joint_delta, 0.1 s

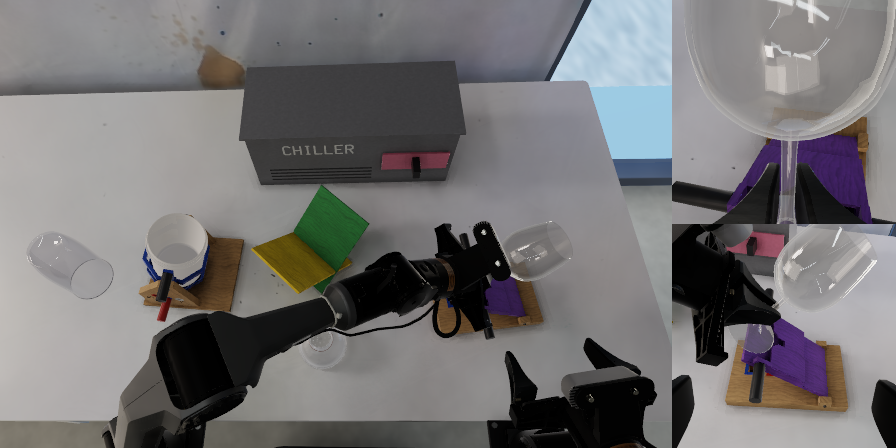R joints 9 5 -30 4 61 -2, 115 -270 238, 85 14 -50, 16 -99 -1, 99. L joints -62 119 -94 -11 19 24, 262 -228 152, 30 -70 -65, -95 -29 -13, 8. Camera 6 -18 852, 44 4 -90, 1 -100 -4

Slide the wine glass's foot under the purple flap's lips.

R500500500500500500501 L495519484501498497492
